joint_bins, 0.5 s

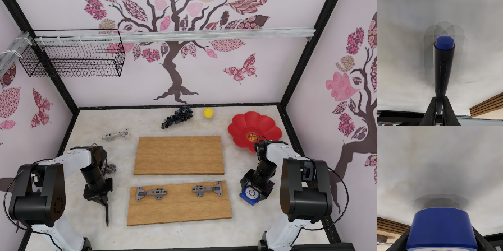R joints -5 100 58 -64 -11 35, 224 -294 35, -26 22 -94, -67 -75 1, 64. L joints -1 102 58 -65 6 -14, 213 286 27, -33 -9 -94, 25 -97 1, 8. Camera -115 -47 891, 63 -1 -77, -2 -100 -1

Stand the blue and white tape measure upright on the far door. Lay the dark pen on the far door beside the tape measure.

128 128 128 128 128 128 61 127 128 128 128 128 128 0
